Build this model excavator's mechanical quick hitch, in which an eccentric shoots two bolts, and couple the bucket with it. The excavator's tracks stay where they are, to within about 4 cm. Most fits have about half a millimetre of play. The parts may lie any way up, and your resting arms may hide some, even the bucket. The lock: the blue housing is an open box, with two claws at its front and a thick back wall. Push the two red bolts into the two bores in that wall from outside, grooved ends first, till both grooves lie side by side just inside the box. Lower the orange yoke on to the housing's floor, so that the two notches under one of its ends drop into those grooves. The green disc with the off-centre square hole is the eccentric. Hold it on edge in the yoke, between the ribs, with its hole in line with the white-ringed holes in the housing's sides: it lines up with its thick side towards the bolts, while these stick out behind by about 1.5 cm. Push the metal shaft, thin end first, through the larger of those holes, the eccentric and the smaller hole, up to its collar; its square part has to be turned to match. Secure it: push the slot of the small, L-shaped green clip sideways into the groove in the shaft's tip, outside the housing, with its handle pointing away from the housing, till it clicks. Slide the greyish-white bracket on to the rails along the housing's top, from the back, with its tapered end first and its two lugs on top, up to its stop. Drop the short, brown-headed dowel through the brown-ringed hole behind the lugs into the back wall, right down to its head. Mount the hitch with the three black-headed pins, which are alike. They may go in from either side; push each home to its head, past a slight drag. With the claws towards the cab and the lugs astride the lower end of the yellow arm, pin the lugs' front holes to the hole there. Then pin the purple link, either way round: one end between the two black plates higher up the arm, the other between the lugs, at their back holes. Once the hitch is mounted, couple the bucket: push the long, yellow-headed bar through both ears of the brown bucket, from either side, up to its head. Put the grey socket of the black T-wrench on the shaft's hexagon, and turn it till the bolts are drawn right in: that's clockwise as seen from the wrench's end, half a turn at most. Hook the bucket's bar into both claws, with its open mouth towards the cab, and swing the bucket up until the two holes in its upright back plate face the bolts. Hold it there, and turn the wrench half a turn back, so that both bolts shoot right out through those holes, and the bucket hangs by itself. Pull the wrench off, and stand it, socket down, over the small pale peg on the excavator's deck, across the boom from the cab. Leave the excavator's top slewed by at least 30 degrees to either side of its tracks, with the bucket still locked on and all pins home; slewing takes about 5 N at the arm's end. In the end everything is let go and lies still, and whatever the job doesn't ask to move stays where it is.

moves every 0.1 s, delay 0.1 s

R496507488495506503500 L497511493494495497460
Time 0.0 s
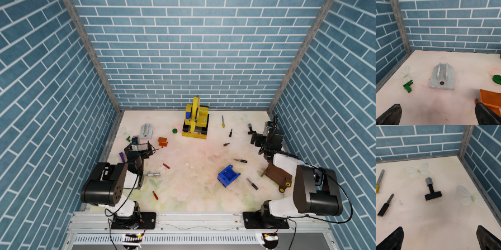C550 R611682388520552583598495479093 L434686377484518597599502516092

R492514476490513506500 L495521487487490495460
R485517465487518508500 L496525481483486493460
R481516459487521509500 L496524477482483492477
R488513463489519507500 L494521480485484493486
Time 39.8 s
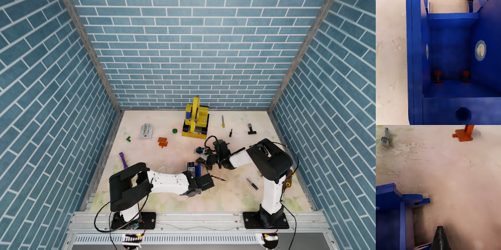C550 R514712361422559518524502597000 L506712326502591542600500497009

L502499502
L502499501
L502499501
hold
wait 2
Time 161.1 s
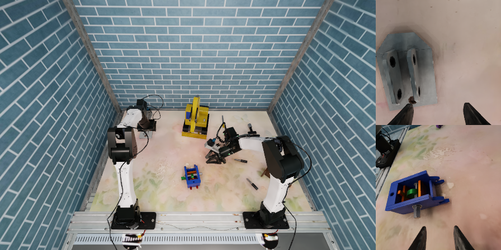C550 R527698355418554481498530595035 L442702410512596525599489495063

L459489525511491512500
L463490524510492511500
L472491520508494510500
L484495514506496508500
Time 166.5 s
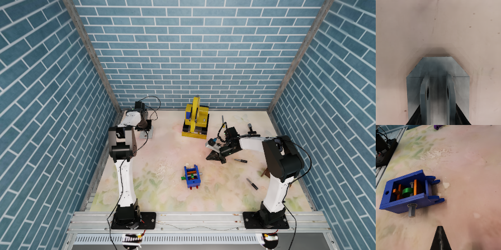C550 R529699358417553486499524597000 L432710418499594533600500503033

R497517525516501512500 L518464477502498500490
R488508519513500511500 L519461475504498500490
R482502515510500510500 L518462474506497501490
R478502511507500510500 L519465468505497501490
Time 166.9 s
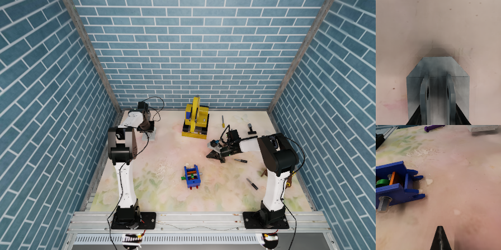C550 R529706365412548495500510599000 L439705410501596529600498503033

R482503506504500507500 L514468479506497502490
R480504502502499506500 L514467481507497502490
R480503501502499506500 L513469478506497502490
R478505500502499506500 L515469469505497502490
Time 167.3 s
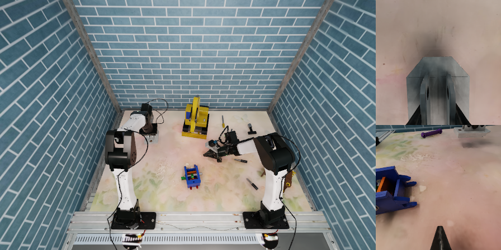C550 R525706367410543499501505600000 L445700400501596529600498503033

R482506498501499505500 L512470477505497501490
R483505498501499504500 L513471475505497501490
R482504500501499504500 L513473472504497502490
R480505499501499504500 L516474464503497502490
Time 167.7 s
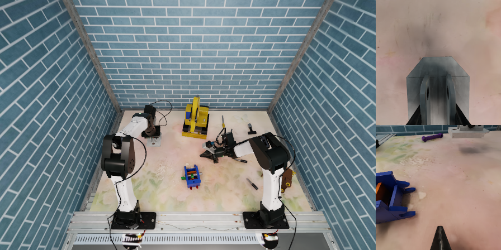C550 R520707367408540499500504600000 L451695392501595530600498503033

R484506499 L512475472503497502490
R486506499 L511475472504496502490
R487505500502500502500 L511477470504496502490
R485507499 L514478462503496502490
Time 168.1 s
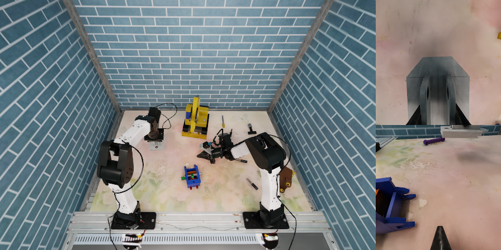C550 R515708366407537498499503600000 L458691383501595530600498503033

R488508499 L511479471503497502490
R491509498 L510479472503496502490
R493509498 L510482470503495502490
R493511497501501500500 L514483462503495502490
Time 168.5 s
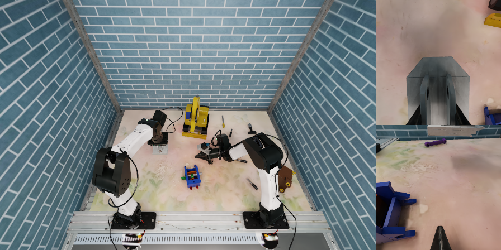C550 R512708365407536497498502600000 L464687374500595530600499503033

R494511497 L509484469503496502490
R496510498 L509483471504495501490
R498509499 L509486470504494502490
R498508498 L512487464503494502490
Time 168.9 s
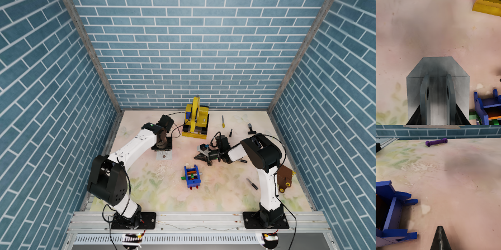C550 R512709364407536497498502600000 L471684364500595530600499504033

R497508498 L509488472503495502490
R497508499 L507489473504494501490
R497507500 L509492471504494501490
R497507501 L513493465504494501490
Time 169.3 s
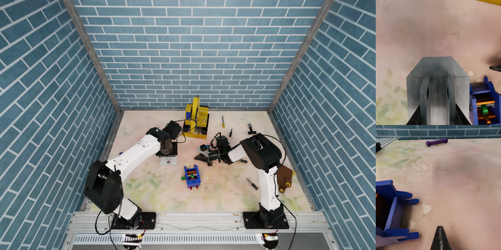C550 R512709363407536497498501600000 L478682355500595530600499505033

R498508500 L509492474504495501490
R498508500 L507494476505494501490
R498506500 L508497475505494501490
R498503501 L514498468505495501490
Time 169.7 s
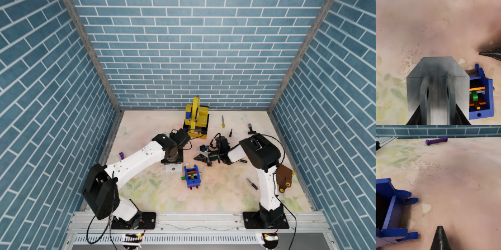C550 R511711363407536498498502600000 L485682346500595530600499505033

L509496476505496500490
L508499479505495500490
L508502478505495500490
L514504473505496500490
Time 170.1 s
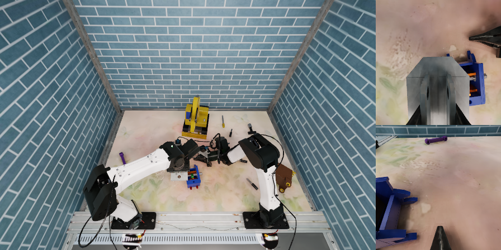C550 R511711363407536498499501600000 L492683337500595531600498504033

L511503478504497500490
L510506481504496500490
L511511480504496501490
L515516477504498502490
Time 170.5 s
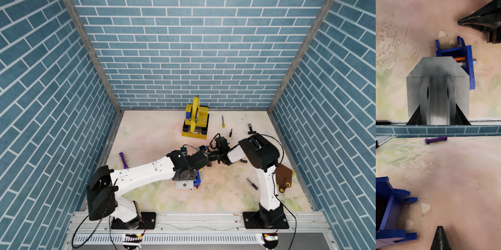C550 R511712363407536498499501600000 L499685327502595531600497503033

L512513482504498501490
L509512488504497501490
L507510492505497500490
L506511492505498501490
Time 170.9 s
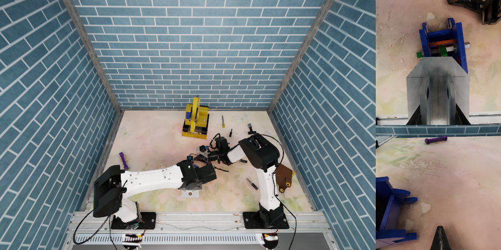C550 R511712363407536498499501600000 L506690320503595531600497501033

L505510493504499501490
L502507497504498501490
L499507502504498501490
L497507504505499501490
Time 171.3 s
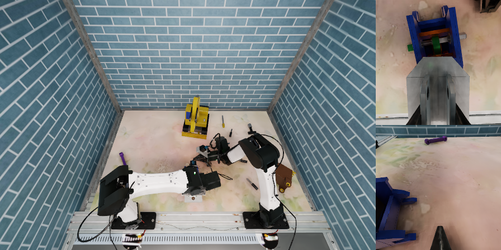C550 R511711364407536498499501600000 L509693316503595531600497500033

L496508505505499502490
L495509505504500502490
L495506505504500502490
L493505506504499502490
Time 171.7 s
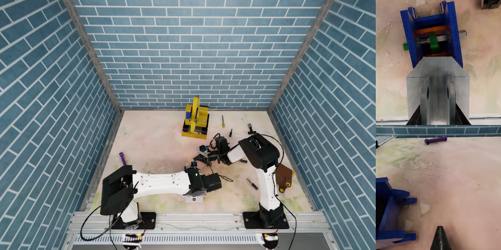C550 R511711364407536498499501600000 L510696316502595531600497501033

L492504508504499502490
L491504507504499502490
L491503507504499503490
L491501506504500502490
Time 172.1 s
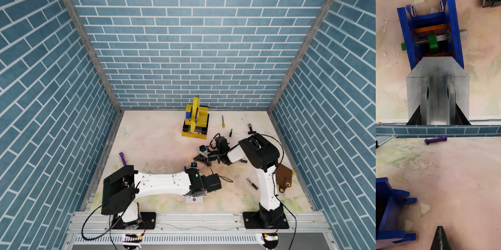C550 R511711364407536498499501600000 L510697316502595531600497501033

L492500506504500502490
L492499506504500502490
L492498506504499502490
L493498505504499502490
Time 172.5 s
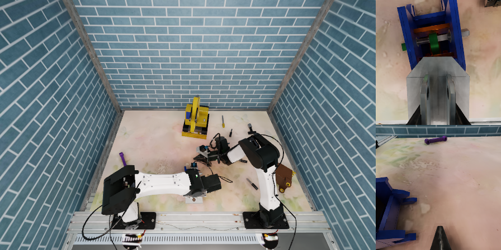C550 R511711364407536498499501600000 L510698316502595531600498501033

L494497504503500501490
L496497503
L496497503
L497496503
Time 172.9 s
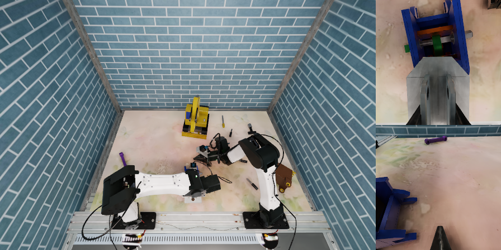C550 R511711364407536498499501600000 L508699317501594533600499501033

L498496502
L499497502
L499499501
hold
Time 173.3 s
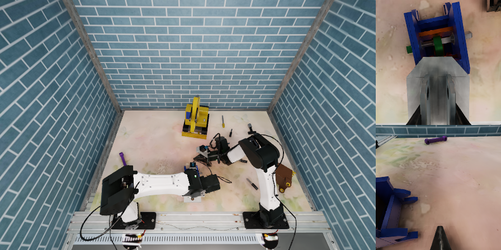C550 R511711364407536498499501600000 L508698317501594534600499500033

hold
hold
L502501497
L502501497
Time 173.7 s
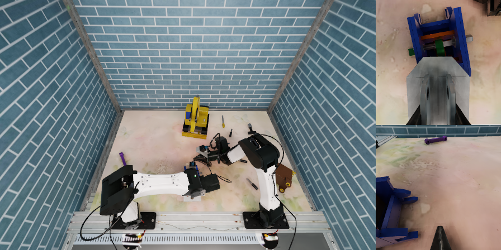C550 R511711364407536498499501600000 L508697318500593535600500501033

L502499494499496500490
L502497490499492501490
L507493487499489500490
L513491486500488500490
L512495489500490500490
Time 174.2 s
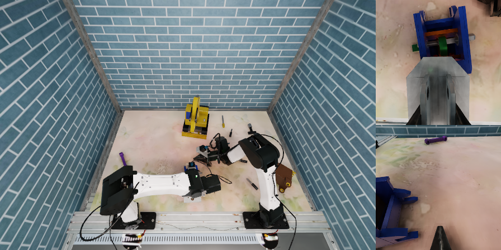C550 R511711364407536498499501600000 L508695316498594535600499507033

L510500491500491501490
L508502493501491501490
L509502494501493501490
L508504497501495501490
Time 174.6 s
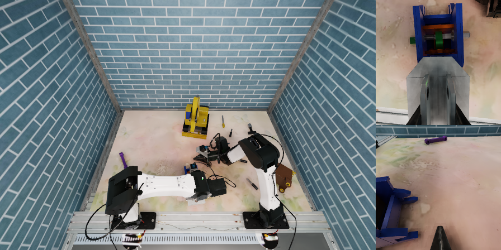C550 R511711364407536498499501600000 L511694314496594535599499515033

L505507500500496501490
L503510502
L504509502
L504510501
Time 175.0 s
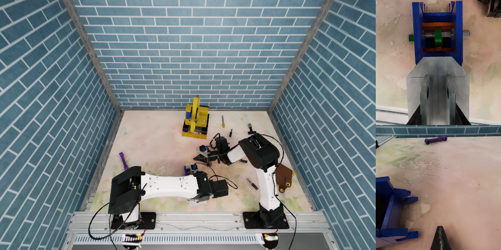C550 R511711364407536498499501600000 L512695313495594535599499517033

L503511502
L502510502
L501510501
L500509501
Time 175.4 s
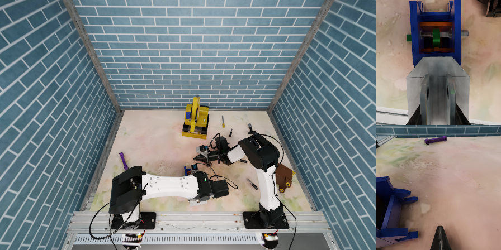C550 R511711364407536498499501600000 L513695313496594535598498517033

L500509501
L500509501
L500508501
L500507500
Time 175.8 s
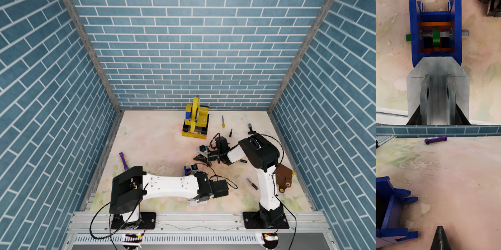C550 R511711364407536498499501600000 L513696314495594535598498517033

L500504500
hold
hold
hold
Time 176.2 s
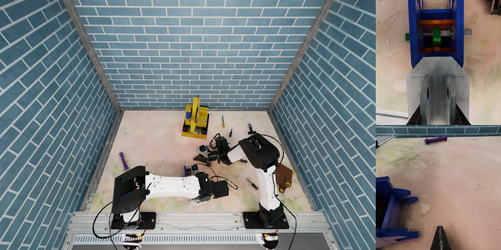C550 R511711364407536498499501600000 L513698314494594535598499518033

R500500497499498500500 L500501501
R499501494499495500500 L500502501
R497501491499493500500 L500503502
R496501489500491500500 L500504502
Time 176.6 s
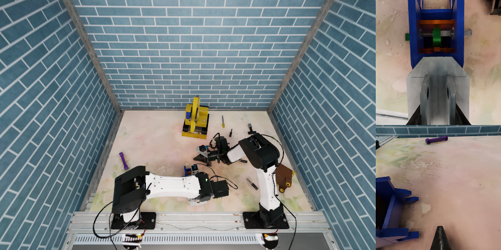C550 R511711363407536497497502600000 L513698314494594535598499518033

R498501489500493500500 L500503502
R498502488500492500500 L500502502
R498502488499492500500
R496500489500491501500
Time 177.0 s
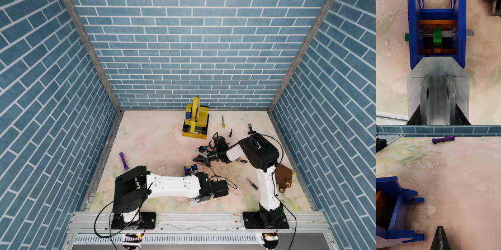C550 R510711361407537491491502600000 L513699314494594535598499519033

R496500488500491501500
R497501489500492501500
R498501491499494500500
R499501493499496500500
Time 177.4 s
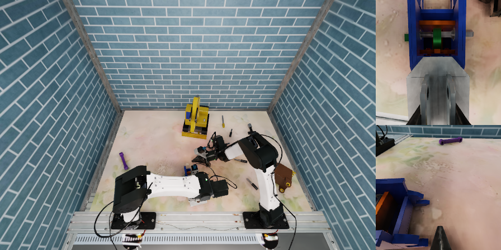C550 R508711360408536485484501599000 L513699314494594535598499519033

R500500495
R501500495
R501500496
R500499497
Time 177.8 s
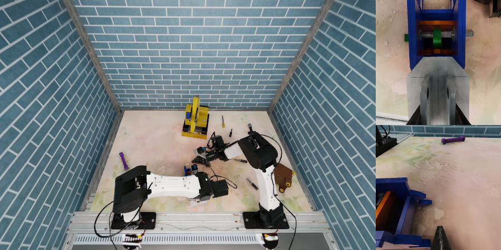C550 R508711359409537483482502598000 L513699314494594535598499519033

R500499498
hold
hold
hold
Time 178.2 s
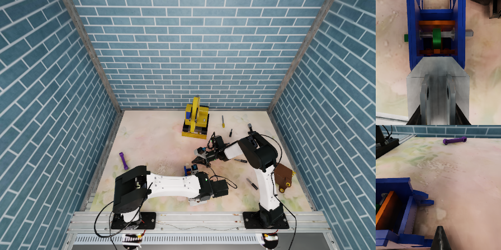C550 R508711358409536482481502598000 L513699314494594535598499518033

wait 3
L500500501
L499500503
L499500505
L499500506
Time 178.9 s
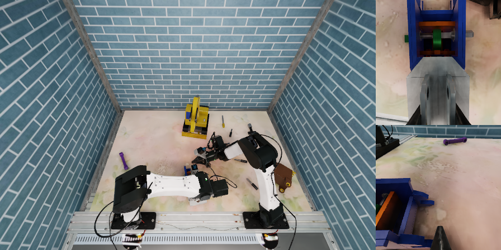C550 R508711358409536481481502598000 L512699315494594535598499519033

L499500506
L500500506
L500500507
L500500507
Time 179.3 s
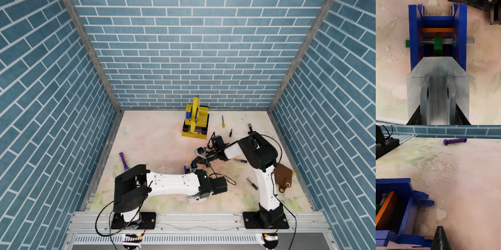C550 R508711358409536481481502598000 L512699317493593535598500519033

L500500507
L500500506
L500500506
L500500505
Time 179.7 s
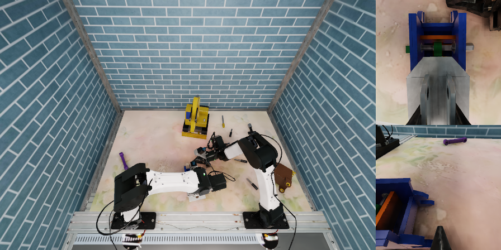C550 R508711358409536481481502598000 L511699320494593535598500519033

L500500504
L500500502
hold
hold
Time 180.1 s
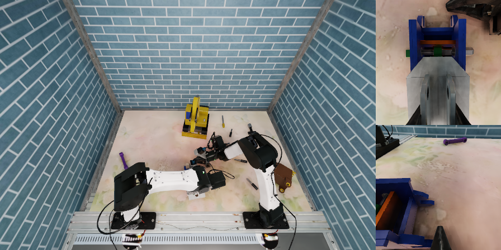C550 R508711358409536481481502598000 L511699321493593535598500519033

hold
L500500504
L500500509499501500490
L498500516
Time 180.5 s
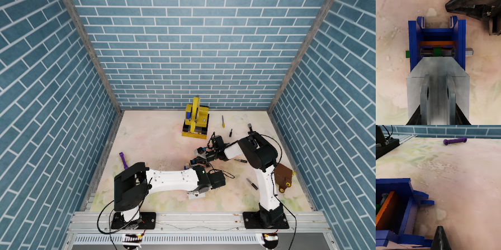C550 R508711358409536481481502598000 L511699322494593535598500518033

L498500519
L498500521
L498500521
L499500521
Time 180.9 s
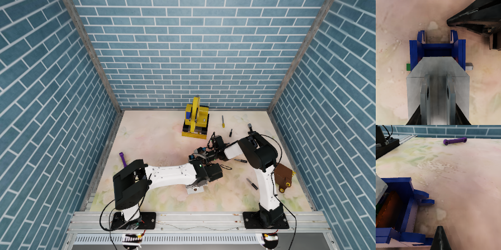C550 R508711358409536481481502598000 L509699329493593535598500519033

L500500520
L502500515
L503500513
L503500511
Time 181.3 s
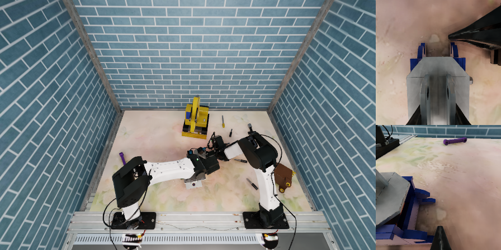C550 R508711358409536481481502598000 L508699334493593535598500519033

L503500511
L503500509
L503500509
L503500510
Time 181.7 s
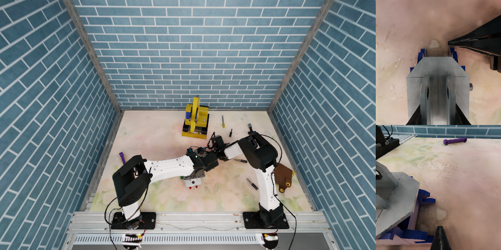C550 R508711358409536481481502598000 L507699337494594535598500518033

L503500508
L504500507
L504500505
L504500505
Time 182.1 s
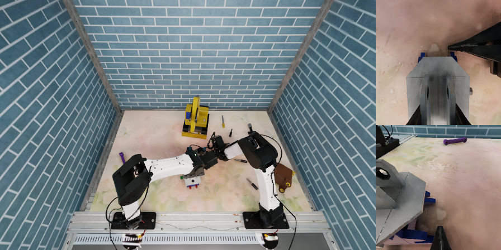C550 R508711358409536481481502598000 L507699339494594535598500518033

L504500504
L504500504
L504500504
L504500504
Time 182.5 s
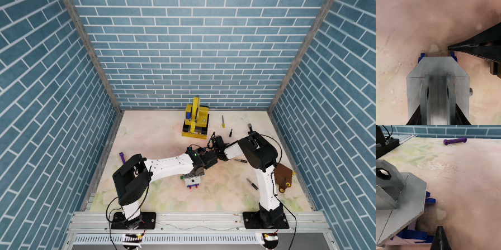C550 R508711358409536481481502598000 L507699339494594534598500518033

L504500503
L503500502
L503500501
L502500501
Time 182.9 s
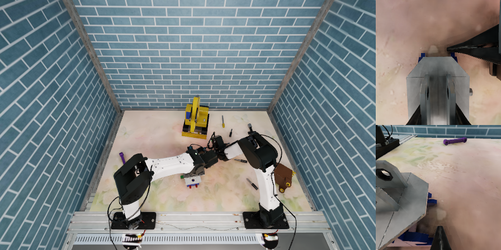C550 R508711358409536481481502598000 L507699340493594534598501517033

hold
hold
hold
L501501500500499499514
L501501500500499499513
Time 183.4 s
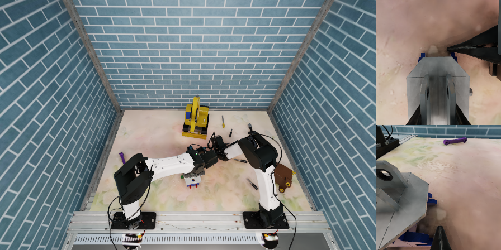C550 R508711358409536481481502598000 L507699340493594534598501518034

L501500500500499499510
L500499498
L499498498
L499498498
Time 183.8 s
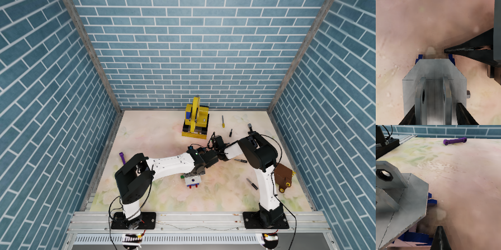C550 R508711358409536481481502598000 L508699340494594535598500518045

R506500502499499499500 L497491493498500502500
R511500505497498499500 L494485488498500503500
R522497507497498498500 L494475487498499502500
R532495507496498498500 L494469487
R539496505496498495500 L489462497500495499500
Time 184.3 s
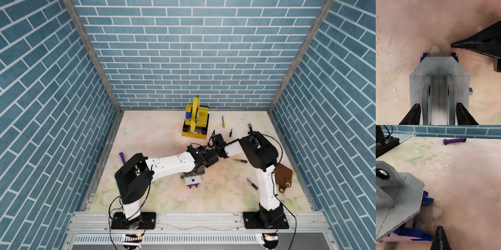C550 R510711361409537481480502598000 L507697339491594533598503519045

R539493502497497492500 L484460507501492498500
R533492500500496488500 L474469517501488498500
R529494499502495484500 L467479525500485499500
R524495497503495484500 L469488522500487500500
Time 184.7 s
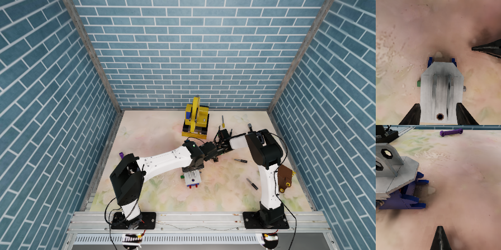C550 R520711365412544480479503598000 L504687343491594534596500527045

R526494501505495481500 L472496521500488499500
R530492505506495478500 L474503521501488499500
R526491505505496481500 L479504517501490499500
R528490507506496479534 L483507512500493499500
